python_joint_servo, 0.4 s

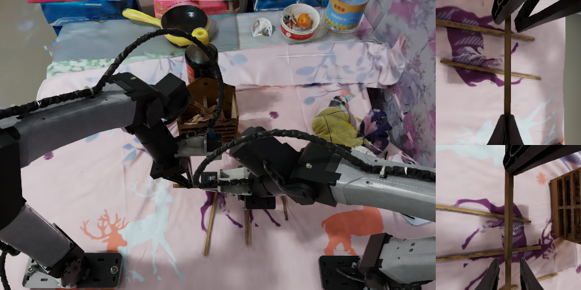R joints 60 76 47 -32 1 -35, 161 -39 105, 26 40 -88, 96 1 29, 25. L joints -37 95 65 -62 33 48, 167 69 105, -36 -42 -83, -92 -1 40, 6. Camera -89 -3 733, 48 1 -87, 1 -100 -1
right.servo_j([1.044, 1.327, 0.815, -0.559, 0.025, -0.604])
right.gripper.move(0.025)
left.servo_j([-0.652, 1.663, 1.134, -1.076, 0.579, 0.835])
left.gripper.move(0.006)

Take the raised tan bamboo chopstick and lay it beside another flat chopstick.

right.servo_j([1.038, 1.369, 0.775, -0.475, 0.022, -0.612])
right.gripper.move(0.024)
left.gripper.move(0.000)
